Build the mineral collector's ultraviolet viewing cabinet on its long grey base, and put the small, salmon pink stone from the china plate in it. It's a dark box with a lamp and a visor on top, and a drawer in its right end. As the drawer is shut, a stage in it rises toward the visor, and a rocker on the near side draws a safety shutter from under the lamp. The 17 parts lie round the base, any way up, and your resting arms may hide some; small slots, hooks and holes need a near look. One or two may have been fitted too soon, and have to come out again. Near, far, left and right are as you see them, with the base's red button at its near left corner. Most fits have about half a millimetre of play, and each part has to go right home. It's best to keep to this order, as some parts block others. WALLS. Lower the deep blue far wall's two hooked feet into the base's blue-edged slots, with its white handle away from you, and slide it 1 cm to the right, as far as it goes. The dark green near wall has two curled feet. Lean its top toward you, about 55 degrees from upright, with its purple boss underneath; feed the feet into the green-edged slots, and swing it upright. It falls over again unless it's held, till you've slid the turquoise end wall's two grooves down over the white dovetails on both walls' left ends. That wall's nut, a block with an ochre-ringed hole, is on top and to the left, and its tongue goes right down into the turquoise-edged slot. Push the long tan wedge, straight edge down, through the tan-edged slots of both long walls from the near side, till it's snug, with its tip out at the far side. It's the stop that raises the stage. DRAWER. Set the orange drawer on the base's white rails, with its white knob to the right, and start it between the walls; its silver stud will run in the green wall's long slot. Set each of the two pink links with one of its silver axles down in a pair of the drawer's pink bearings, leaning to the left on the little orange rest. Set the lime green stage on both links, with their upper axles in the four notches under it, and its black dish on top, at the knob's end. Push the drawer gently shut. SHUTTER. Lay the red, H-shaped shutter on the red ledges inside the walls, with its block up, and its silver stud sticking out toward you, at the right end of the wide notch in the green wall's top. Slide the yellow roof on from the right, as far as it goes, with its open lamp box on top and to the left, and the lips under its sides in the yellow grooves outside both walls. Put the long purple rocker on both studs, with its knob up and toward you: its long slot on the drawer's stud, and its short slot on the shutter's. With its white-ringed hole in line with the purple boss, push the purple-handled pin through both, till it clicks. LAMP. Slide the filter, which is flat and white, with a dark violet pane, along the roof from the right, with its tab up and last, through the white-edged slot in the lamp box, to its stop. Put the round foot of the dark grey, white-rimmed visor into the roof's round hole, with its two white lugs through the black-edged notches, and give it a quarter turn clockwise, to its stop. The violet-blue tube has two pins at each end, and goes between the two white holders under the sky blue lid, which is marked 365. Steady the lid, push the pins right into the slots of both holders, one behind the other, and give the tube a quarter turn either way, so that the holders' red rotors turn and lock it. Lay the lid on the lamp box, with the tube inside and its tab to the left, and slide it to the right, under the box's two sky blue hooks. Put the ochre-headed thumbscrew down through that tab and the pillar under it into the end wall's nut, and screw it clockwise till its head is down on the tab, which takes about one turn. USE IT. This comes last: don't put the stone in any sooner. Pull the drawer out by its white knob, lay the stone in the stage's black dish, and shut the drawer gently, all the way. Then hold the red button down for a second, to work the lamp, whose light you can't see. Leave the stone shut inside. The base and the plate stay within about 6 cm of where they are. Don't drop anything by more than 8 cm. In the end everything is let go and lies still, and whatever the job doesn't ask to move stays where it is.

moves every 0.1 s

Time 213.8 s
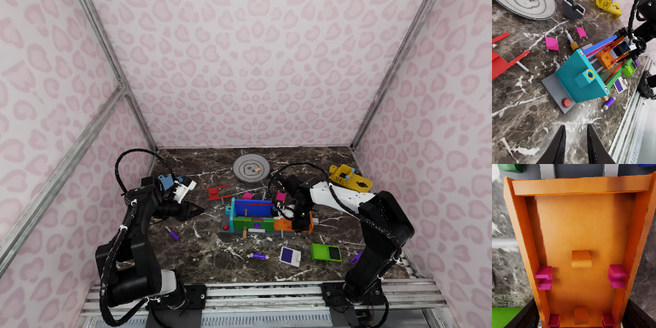C549 R549714346500600501508499600071 L456681344578557525560444442023

R500498500
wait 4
R498502501
R497504502
R496506502
R496508501
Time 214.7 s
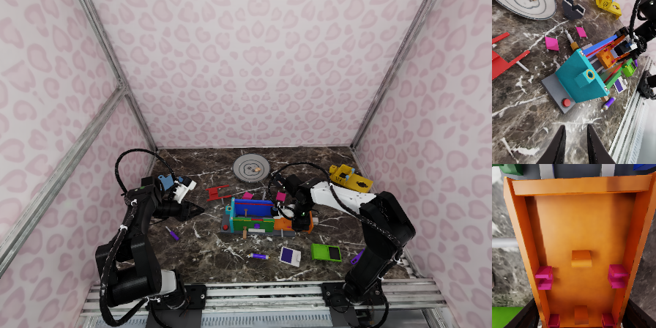C549 R549713346499600502508498600071 L456681344578557525560444442023

R497508500
R498508500
R497508499
R494507498498502499490
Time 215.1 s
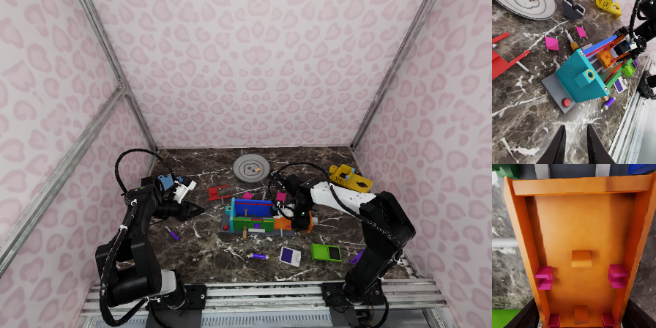C549 R549713347499600503508497600071 L456681344578557525560444442023

R490508498498502499490
R486508499
R484507500
R483506502
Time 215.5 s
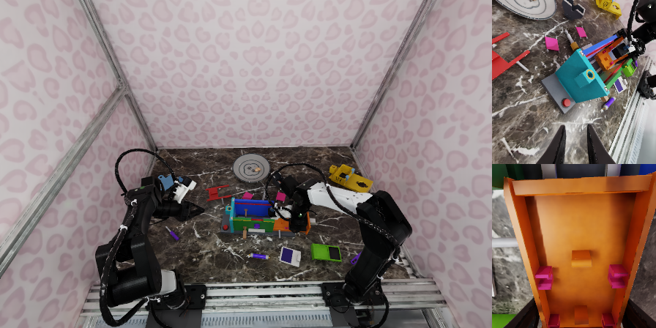C549 R546714346499600502508498600071 L456681344578557525560444442023

R482504503
R483504503
R487505502
R489506501
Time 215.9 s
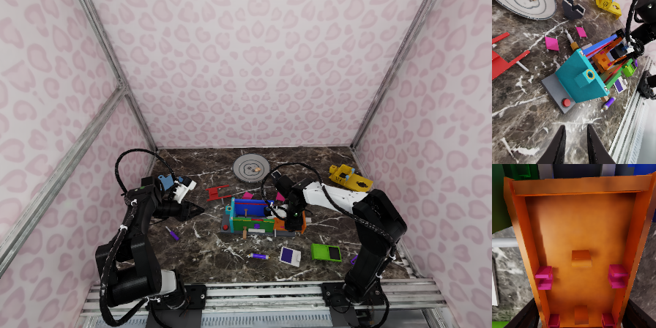C549 R542714347498600503508497600071 L456681344578557525560444442023

R489506501
R488505501
R487505501498500499490
R488504501
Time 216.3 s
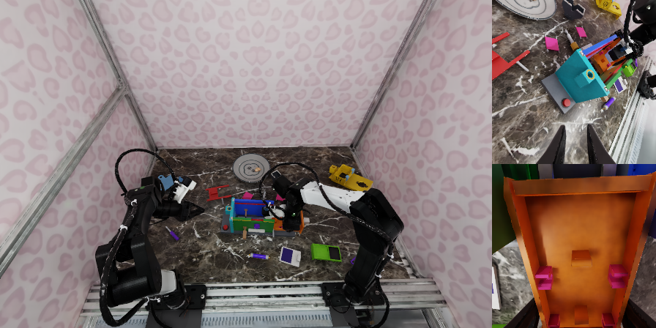C549 R541714347499600502508498600071 L456681344578557525560444442023

R489505501
R489505502
R489505502
R489505502
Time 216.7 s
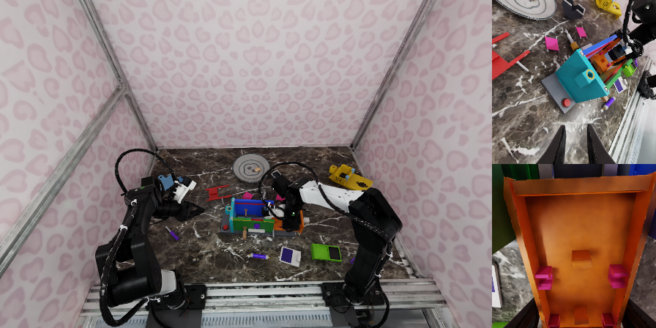C549 R541714347500600501508499600071 L456681344578557525560444442023

R489505502
R489505502
R490505501
R495502502
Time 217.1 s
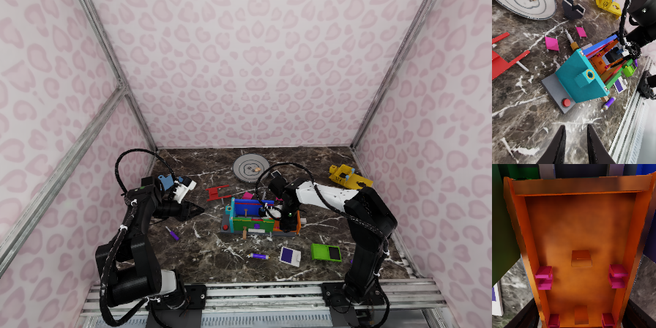C549 R537715347499600501507499600071 L456681344578557525560444442023

hold
R503500501
R503500501
R502500501
hold
R501500500500500499514
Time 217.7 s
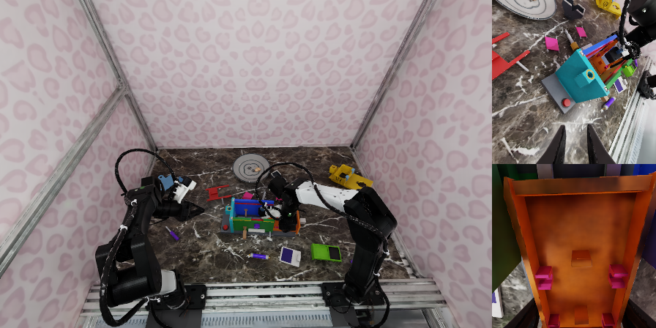C549 R537715347499600501508499600071 L456681344578557525560444442023

R502500500500500499513
R502500500500500499512
R503502498
R503502498
R503502498
R503502498
R503502498
R503502498
R503502498
R503502498
R503502498
R503502498
R502502498
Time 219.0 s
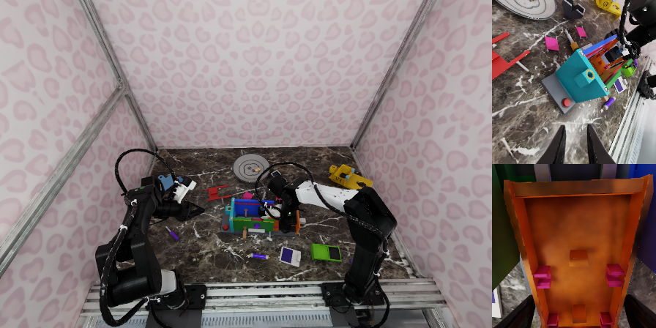C549 R537715347499600502508498600082 L456681344578557525560444442023

R502501498
hold
hold
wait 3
R506493492496500498500
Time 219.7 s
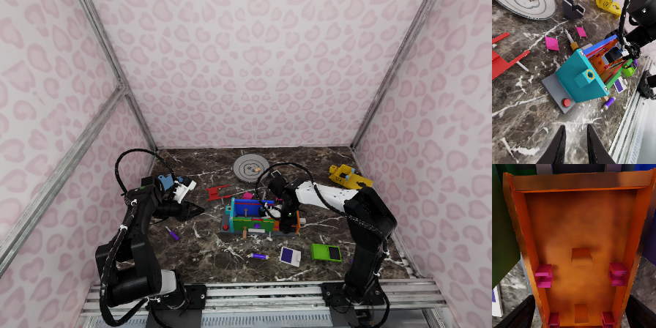C549 R538715346500600501508499600082 L456681344578557525560444442023

R513486484493500495500
R511473486494500496500
R505460493497500498500
R497452503502500502500
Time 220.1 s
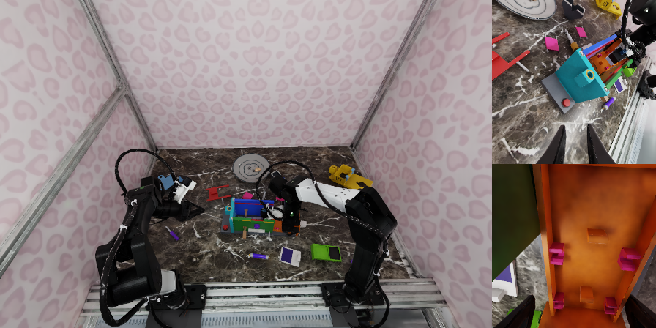C549 R540711343505600495508505600082 L456681344578557525560444442023

R493449508505500505500
R492457509506500506500
R492466509506500506500
R494477505504500504500
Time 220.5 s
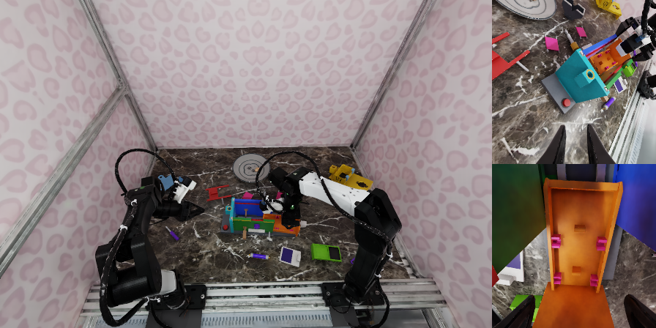C549 R539702346503600498508502600082 L456681344578557525560444442023

R496483504503500504500
R498478504503511503500
R500471504503523502500
R496451515506534506500
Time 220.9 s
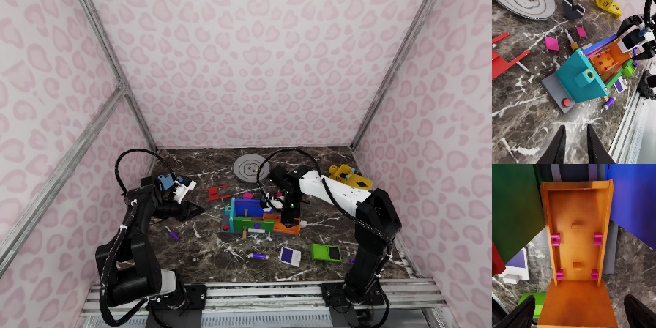C549 R539699346503600498519502598082 L456681344578557525560444442023

R494435525510541509500
R494420531513546514500
R496415529514549516500
R499413528513555520476
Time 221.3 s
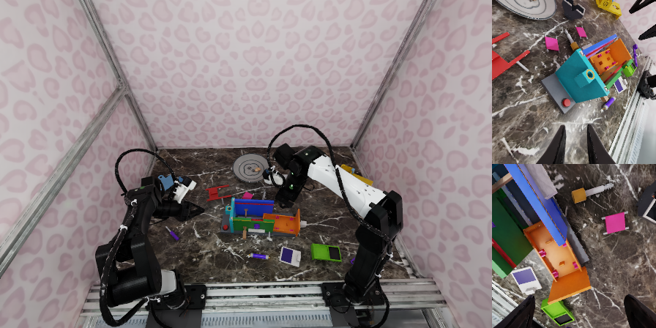C549 R536678357493599512559495581077 L456681344578557525560444442023

R499410530514560525476
R498439539510559523486
R495470548505555521500
R494520547494549513500
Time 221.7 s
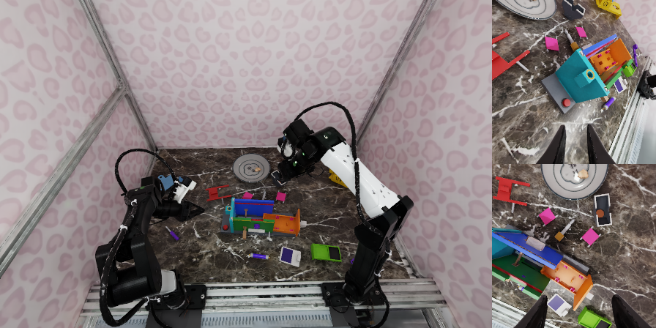C549 R536660369484595528593505537059 L456681344578557525560444442023

R492556547487545507500
R494573540485542504500
R496572537488541503500
R500567530491537501500
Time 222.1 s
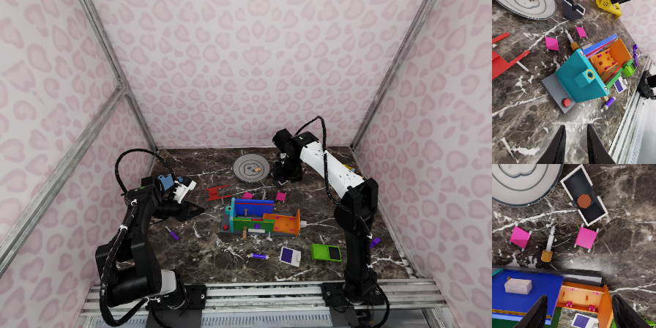C549 R536685379495599512600505496059 L456681344578557525560444442023

R502565525492533500500
R503557518493526499500
R503549514494520498500
R502532511497513499500
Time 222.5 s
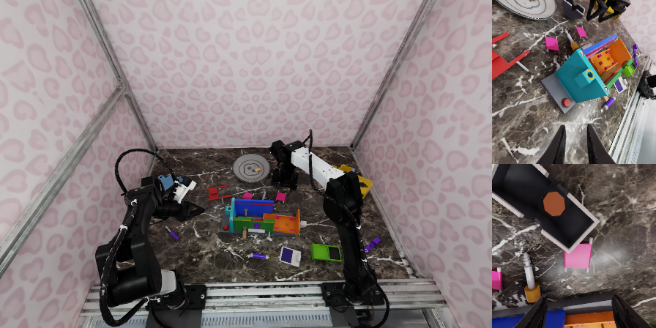C549 R539705382502600500596498471059 L456681344578557525560444442023

R500520509499508500500
R499508508502505501500
R498503508503503501500
R498502507503502501500
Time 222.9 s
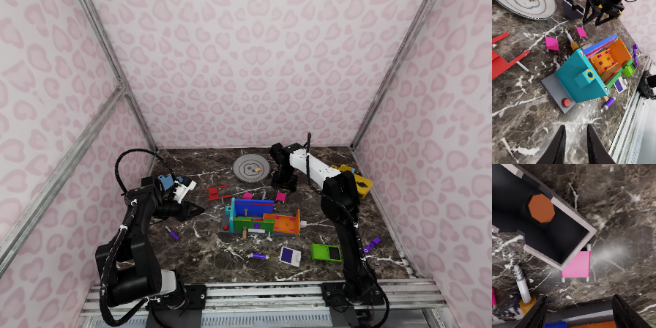C549 R539708382503600498594497466059 L456681344578557525560444442023

R497500507503501501500
R498501507
R498500507
R498500506
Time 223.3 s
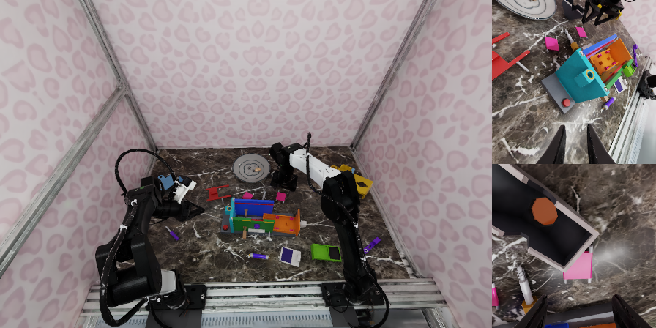C549 R539708383502600499594498466059 L456681344578557525560444442023

R499500504
R499500503
hold
hold
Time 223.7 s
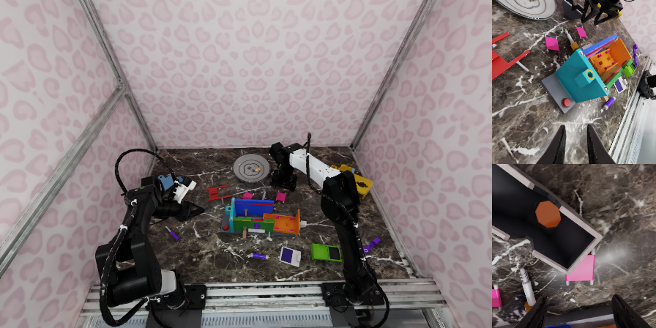C549 R539709384501600500594499465059 L456681344578557525560444442023

hold
hold
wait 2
R497506508503500501500
R494513514506500503500
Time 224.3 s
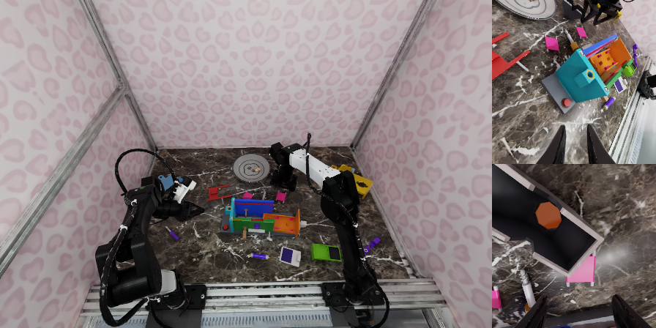C549 R538709385501600502594500465059 L456681344578557525560444442023

R494513513505500503500
R498517505502500501500
R501519499
R503520494498500499500
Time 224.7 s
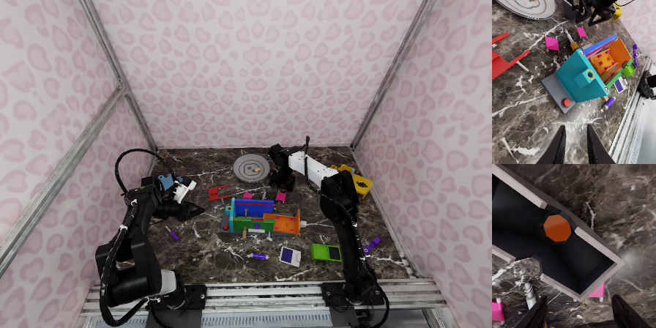C549 R537714387500600504594502465059 L456681344578557525560444442023

R503517494
R502513497498500499500
R502512498
R503513497
